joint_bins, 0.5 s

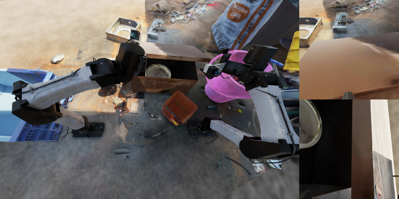R joints -3 59 66 -35 -41 -93, 302 -301 338, 69 62 -36, 45 2 90, 93. L joints -64 95 97 -30 -45 -21, 307 42 361, 91 -25 -32, -26 -96 0, 0. Camera -84 16 710, 39 -5 -92, -1 -100 5

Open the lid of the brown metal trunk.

142 133 129 135 140 134 135 128 128 128 128 128 128 0
